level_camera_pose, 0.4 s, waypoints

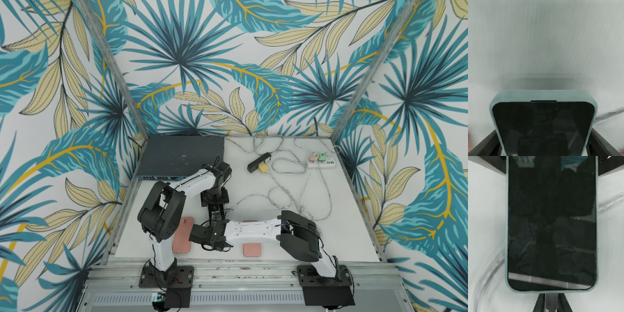R -57 861 276, -7 87 49, 98 -2 17, 9. L -77 850 392, -2 100 -1, 98 2 18, 74. Camera 897, 1 78 62, 100 -1 0
R486715319493587549598498517009 L481713348498600499598502518074

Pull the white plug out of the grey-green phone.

R487715313492587548598498519000 L480713355499600499599501517060
